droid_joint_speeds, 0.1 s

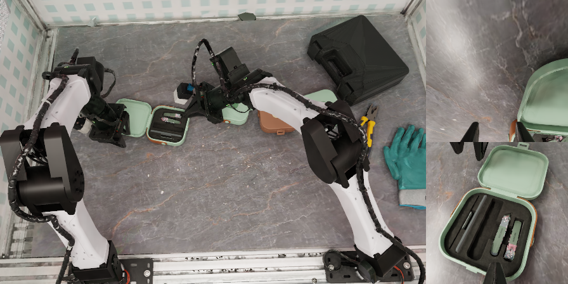R joints 35 139 109 -26 -46 -49, 395 117 47, -10 81 -58, 99 13 0, 0. L joints 3 115 84 -69 13 -72, 332 286 48, -14 -23 -96, 97 -24 -8, 35. Camera -20 47 880, 37 1 -93, -3 -100 -2

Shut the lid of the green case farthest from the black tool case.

[0.00, 0.00, 0.00, 0.00, 0.00, 0.00, 1.00, 0.00, -0.01, 0.00, 0.01, 0.00, 0.02, 0.61]
